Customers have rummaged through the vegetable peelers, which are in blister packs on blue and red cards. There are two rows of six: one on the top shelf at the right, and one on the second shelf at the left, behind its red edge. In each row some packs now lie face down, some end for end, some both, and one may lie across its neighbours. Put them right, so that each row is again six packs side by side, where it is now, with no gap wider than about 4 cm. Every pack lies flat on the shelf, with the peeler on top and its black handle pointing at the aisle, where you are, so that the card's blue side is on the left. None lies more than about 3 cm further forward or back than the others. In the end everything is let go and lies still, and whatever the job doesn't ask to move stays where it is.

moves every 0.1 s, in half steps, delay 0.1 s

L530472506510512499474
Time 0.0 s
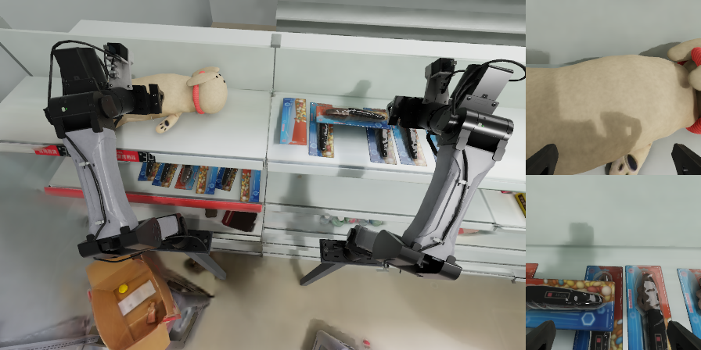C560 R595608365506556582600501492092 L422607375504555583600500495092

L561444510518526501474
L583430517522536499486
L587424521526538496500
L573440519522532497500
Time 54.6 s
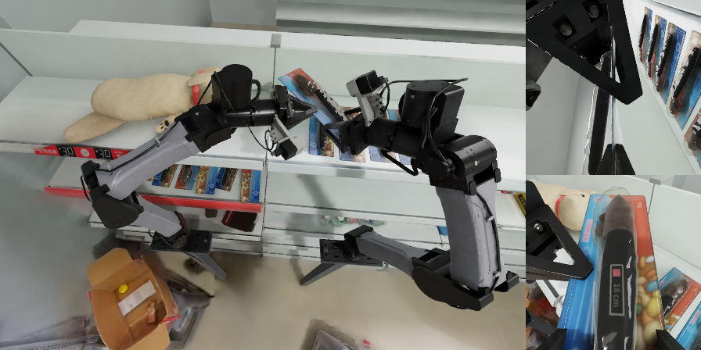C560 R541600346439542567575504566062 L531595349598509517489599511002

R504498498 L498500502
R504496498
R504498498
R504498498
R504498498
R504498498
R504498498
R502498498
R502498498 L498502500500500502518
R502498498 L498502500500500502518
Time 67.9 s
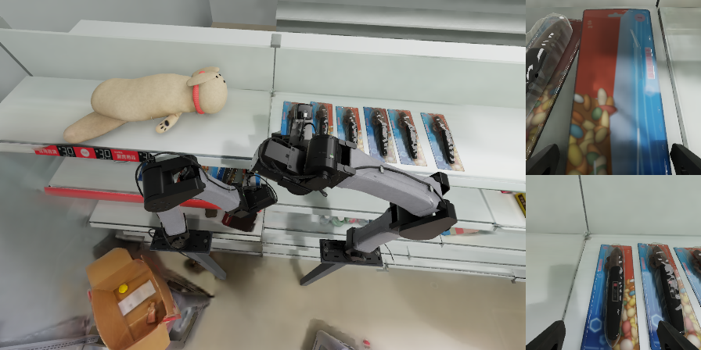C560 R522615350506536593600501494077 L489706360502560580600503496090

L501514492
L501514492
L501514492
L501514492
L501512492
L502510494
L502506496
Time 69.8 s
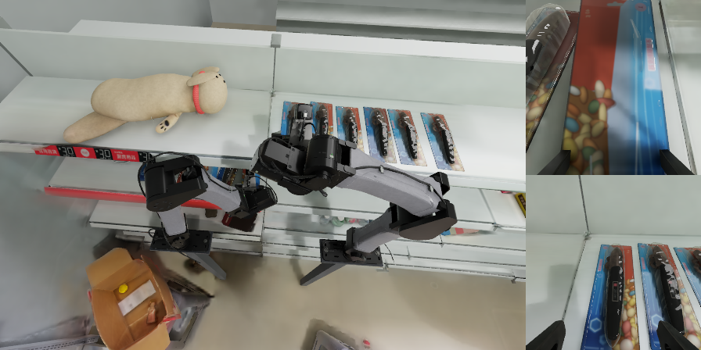C560 R522615349505536593600501494083 L489708359502561579600503496062

R504512496479498521509 L499444490512500499490
R504512496481498519500 L498440496514498499490
R508506496483498521500 L496440500514496499490
R510502495485498521500 L498444502514496499490
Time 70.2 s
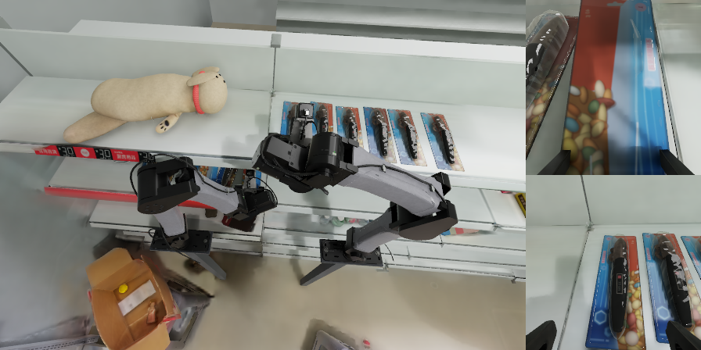C560 R521618349502544590600506495091 L489704357504560580600503493062

R510500495485498521500 L502444502514498499490
R512498495487500521500 L506442504514498497490
R510496495489500521500 L508444505514498495490
R510496495489500521500 L510444507514498495490
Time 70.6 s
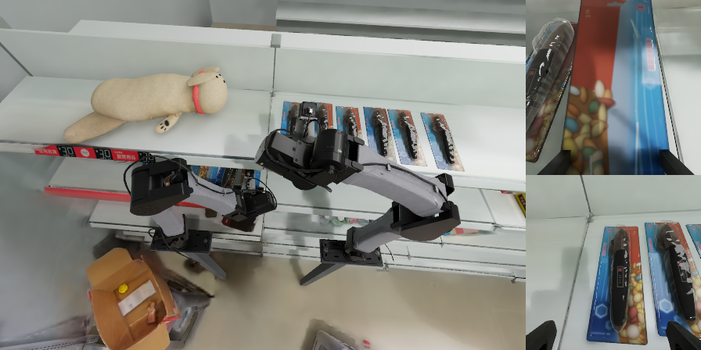C560 R522619349500549587599510495091 L488702355503559580600504492062

R510494495489500521500 L510444507514498495490
R510492495491500519500 L510446507514498495490
R508490496493500516500 L510450507512498493490
R508490498497500514500 L509454509512496493490
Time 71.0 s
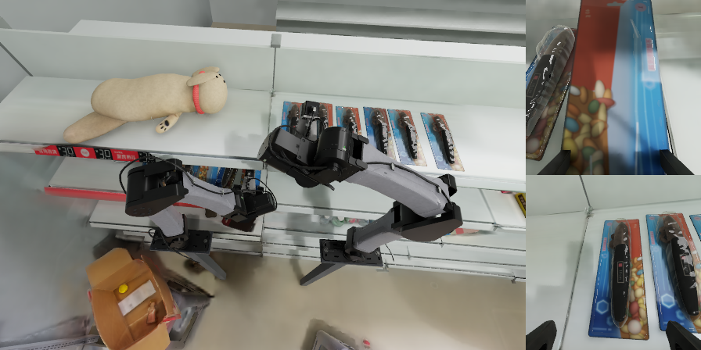C560 R522619348497552585599515494091 L489700354504558581600505491062

R510490497497500512500 L509458511510496493490
R510490499499500510500 L509460511510496495490
R508492499499500508500 L509460511510496493490
R502496500500500506500 L509460511512496493490
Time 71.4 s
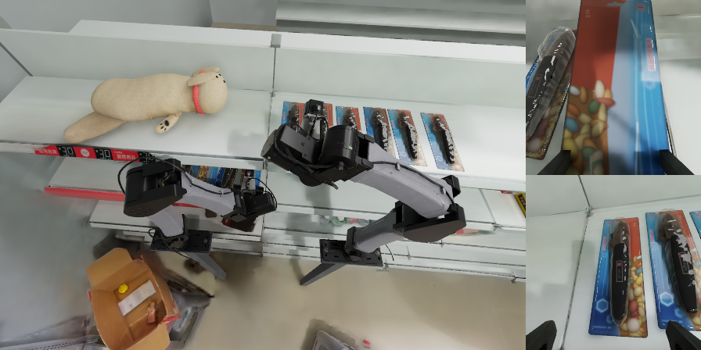C560 R523618348496553584598518494091 L489699354504558581600505492062

L507466510510496493490
R494502500 L502478508506498498490
R494502500 L500492504
R496502500
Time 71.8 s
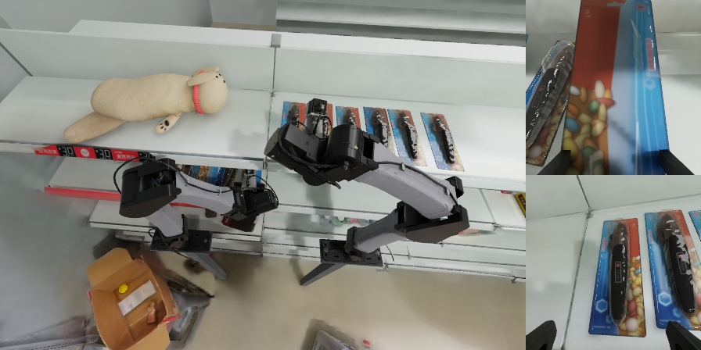C560 R524618348494553584598520494091 L490694356505554584600502493062

R496502500
R498504500
R498504500
R500504500
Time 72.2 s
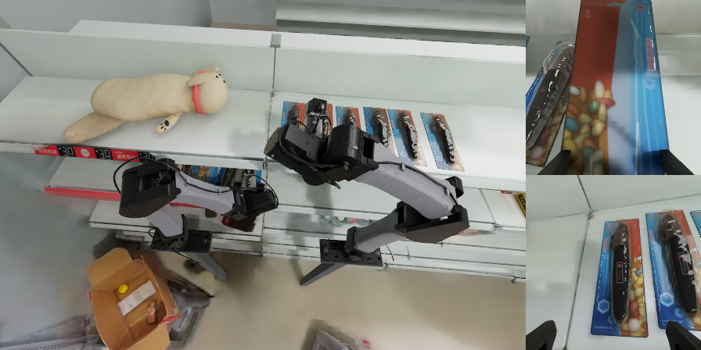C560 R523618348494553585598521494091 L490694356504554584600502493062

hold
hold
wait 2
R502502498491498511500 L517502481494516500490
R502504494481498519500 L536502464486530501490
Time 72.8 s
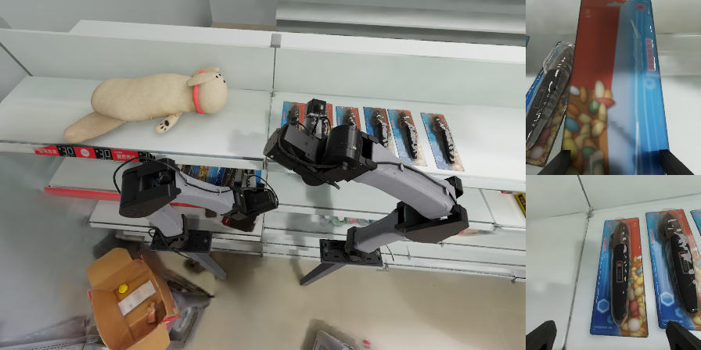C560 R523618348494553584598520494091 L490694356504554584600503493062

R503504492474496530500 L549502449480542499490
R501502490472496534500 L556508438476550500490
R497496488472496538500 L556512432474554500490
R493494488472496538500 L556516428474558500490
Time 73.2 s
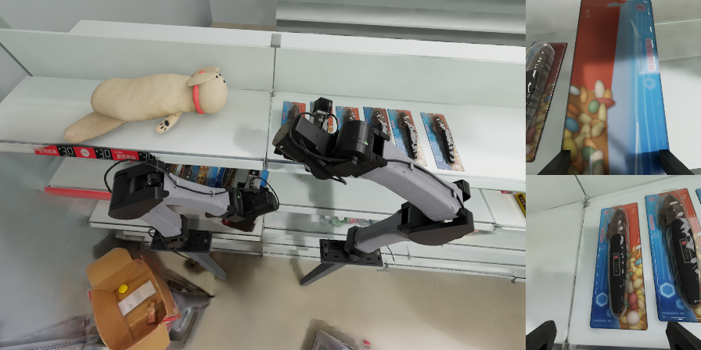C560 R525620347487562577594532490091 L496692349520560577596502473062

R491490491472496538500 L553516423476560498490
R489486491472496540500 L553512421478560495490
R490480493475496542500 L555504416480560493490
R490478493477494542500 L557498414479562491490
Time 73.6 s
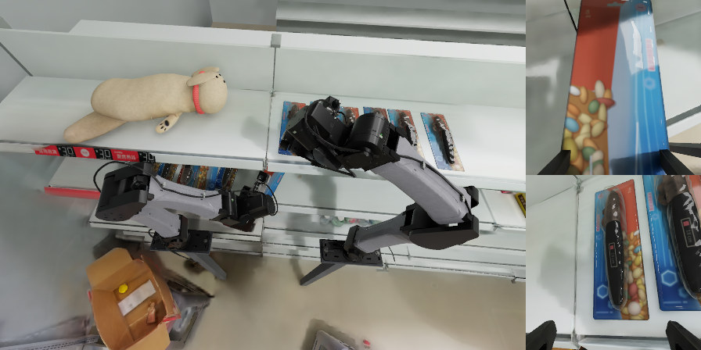C560 R526621347478570568589543484091 L502691340538567564586500449062

R488474497479496541500 L559484412481562487490
R484472499481496541500 L559474412483562485490
R482468503484496539500 L559460414487560483490
R482468505486494539500 L559448416489560479490
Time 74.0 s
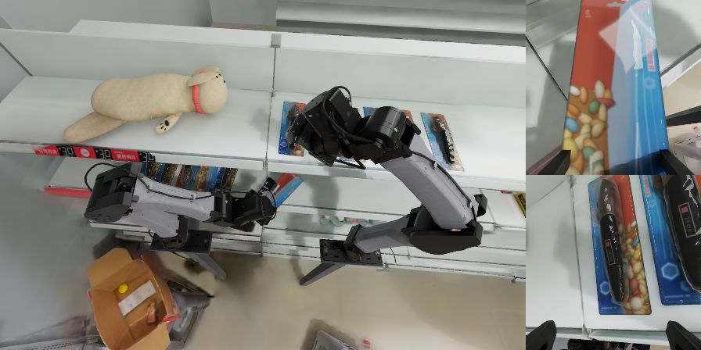C560 R527620348469573561581554477091 L508688329554569547570494429062

R482468503490494533500 L552452431491548481490
R482464505494494532500 L554436432493546476490
R480464507494494532500 L556422430494546474490
R483462509496496532500 L554418432494544472490
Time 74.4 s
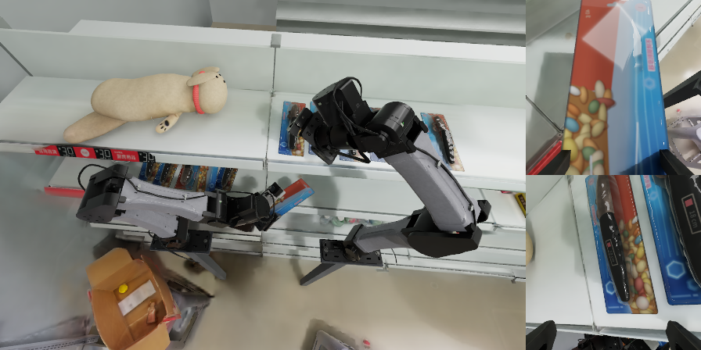C560 R527620349463574557576559472091 L512683323564568536556491418062

R485460513498496532500 L548412431494544472490
R483458515498496532500 L540412431496546474490
R485458517500496532500 L536414432498544476490
R483458519502496532500 L530406436500544476490
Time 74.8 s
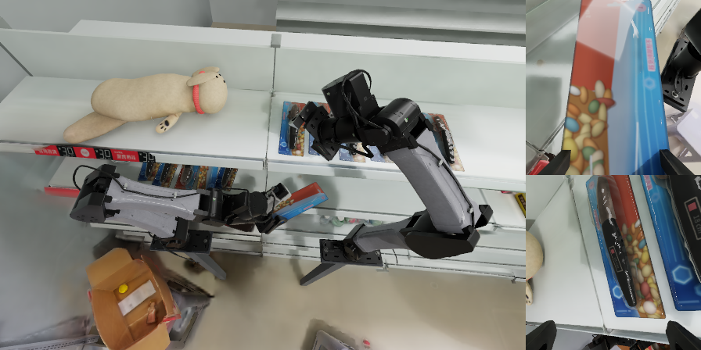C560 R528619352457572555569565468091 L516672316575561525541487410062

R483458521502494532500 L526402438502542476490
R484458525502494532500 L522398442504542476490
R486460527502494532500 L517394457508538475490
R484462527504494530500 L514392469510534475490
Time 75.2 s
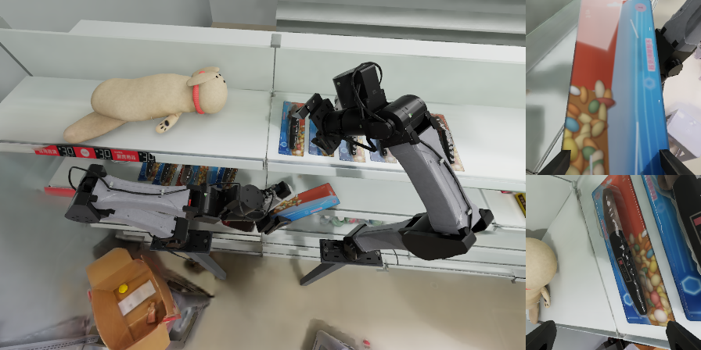C560 R528616356452568555561571465091 L519658312583553516526488404062

R482464529504492530500 L511392481512530473490
R479470521504492524500 L509416485509526477490
R482474525504492524500 L506418502513520479490
R484476529504492524500 L503416512517518479490
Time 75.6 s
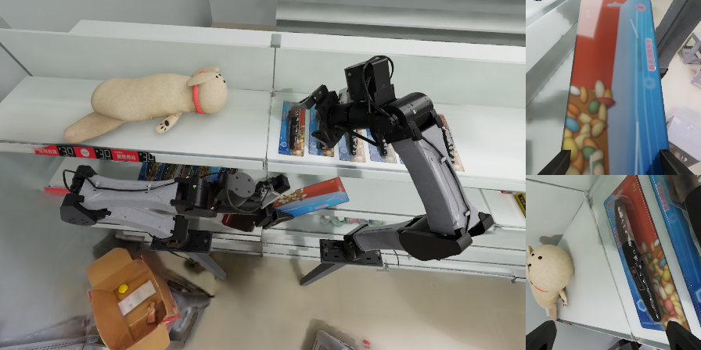C560 R529613360445562555552578465091 L519645311589544512516494402062

R488476537504492526500 L501402522523516477490
R484478529505492522500 L503414512517516479490
R482476529505490522500 L501416514523516481490
R484476533506490524500 L499420522527516482490
